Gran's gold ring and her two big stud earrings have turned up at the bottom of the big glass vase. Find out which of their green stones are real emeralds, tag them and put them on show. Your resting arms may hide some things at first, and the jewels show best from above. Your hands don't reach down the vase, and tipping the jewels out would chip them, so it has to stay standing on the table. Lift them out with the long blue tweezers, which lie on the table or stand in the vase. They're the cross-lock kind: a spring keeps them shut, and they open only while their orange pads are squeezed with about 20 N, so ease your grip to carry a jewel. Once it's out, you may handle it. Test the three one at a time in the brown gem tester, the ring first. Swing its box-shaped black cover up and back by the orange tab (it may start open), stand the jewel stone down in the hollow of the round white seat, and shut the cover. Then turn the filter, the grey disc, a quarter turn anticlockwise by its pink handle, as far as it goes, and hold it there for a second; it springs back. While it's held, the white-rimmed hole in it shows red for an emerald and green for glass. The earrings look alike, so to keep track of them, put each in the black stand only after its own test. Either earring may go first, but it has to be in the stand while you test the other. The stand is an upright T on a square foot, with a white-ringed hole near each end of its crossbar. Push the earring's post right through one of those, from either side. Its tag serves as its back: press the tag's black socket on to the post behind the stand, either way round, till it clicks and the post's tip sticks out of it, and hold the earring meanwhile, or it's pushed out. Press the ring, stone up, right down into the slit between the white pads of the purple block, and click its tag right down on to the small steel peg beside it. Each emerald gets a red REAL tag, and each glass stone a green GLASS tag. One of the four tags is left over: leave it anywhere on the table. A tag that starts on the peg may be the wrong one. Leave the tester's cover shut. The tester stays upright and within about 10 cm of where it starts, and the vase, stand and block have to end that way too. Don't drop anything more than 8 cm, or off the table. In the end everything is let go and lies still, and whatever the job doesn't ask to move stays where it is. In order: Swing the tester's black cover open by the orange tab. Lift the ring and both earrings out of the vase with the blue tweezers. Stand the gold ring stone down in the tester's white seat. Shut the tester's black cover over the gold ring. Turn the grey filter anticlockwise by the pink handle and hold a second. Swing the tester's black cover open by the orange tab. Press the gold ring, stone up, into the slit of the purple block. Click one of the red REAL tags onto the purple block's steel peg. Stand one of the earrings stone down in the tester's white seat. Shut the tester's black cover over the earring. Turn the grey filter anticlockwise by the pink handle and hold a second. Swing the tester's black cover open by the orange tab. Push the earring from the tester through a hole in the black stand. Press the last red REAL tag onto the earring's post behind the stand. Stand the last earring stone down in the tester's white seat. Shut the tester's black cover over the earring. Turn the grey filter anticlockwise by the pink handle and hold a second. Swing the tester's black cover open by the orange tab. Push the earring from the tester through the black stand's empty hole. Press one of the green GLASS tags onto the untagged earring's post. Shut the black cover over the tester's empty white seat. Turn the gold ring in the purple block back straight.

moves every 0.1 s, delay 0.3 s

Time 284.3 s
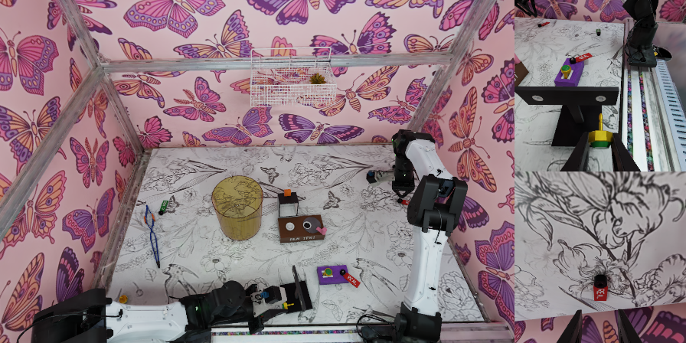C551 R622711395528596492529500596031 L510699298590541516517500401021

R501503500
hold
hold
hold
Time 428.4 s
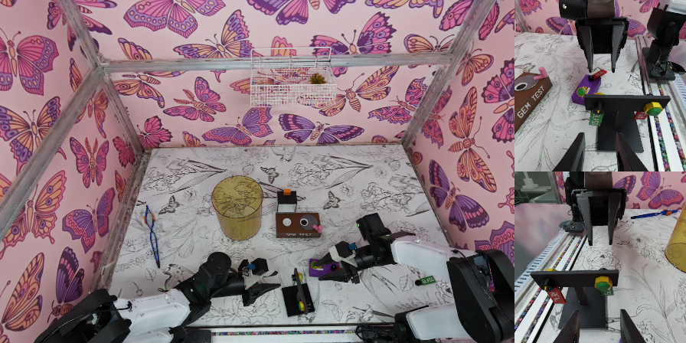C551 R533694318406529482482503598035 L506694313593532518519499402029

hold
hold
hold
hold
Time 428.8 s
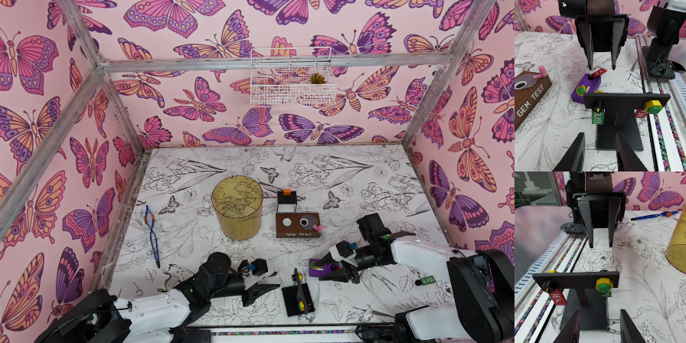C551 R533694318406528482482504598035 L506695313593532518519499402029

R499498506501501499493
R498496511501501498493
R496491524501503496486
R494489533500505493486
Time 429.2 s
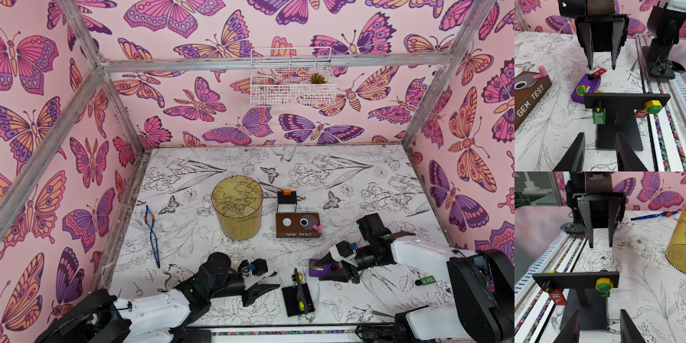C551 R533694318406528482482504598034 L506695313593532518519499402029

R494490539499507490486
R494492541498507488489
R494494541497508488491
R494496541496508487494
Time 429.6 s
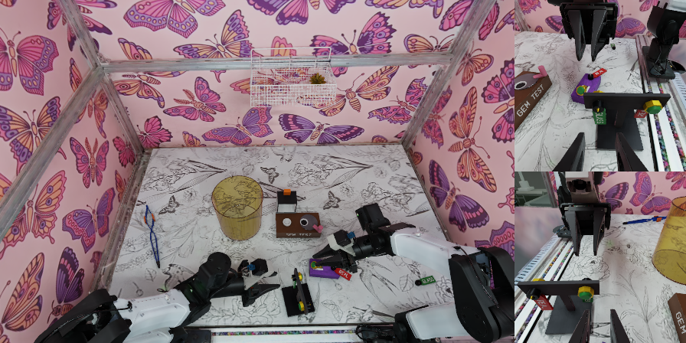C551 R531688328406530486485501599013 L506695313593532518519499402029

R494497540496508487500
R493497541497508487500
R495502528497506489500
R495505528497506489500
